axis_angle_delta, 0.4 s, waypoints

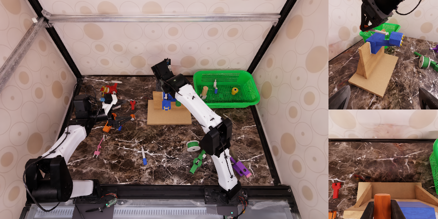R 492 -22 233, 69 4 -72, 1 -100 -4, 19. L 341 167 223, 37 -91 -20, -92 -38 2, 90. Camera -89 -15 912, 53 0 -85, 0 -100 0

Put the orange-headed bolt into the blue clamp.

right position: -0.2 -0.1 -1.5; rotation: -0.45 0.89 -0.09 3.1; gripper: 0.0
left position: 0.0 0.0 0.0; rotation: -0.77 0.42 0.49 0.1; gripper: 8.9
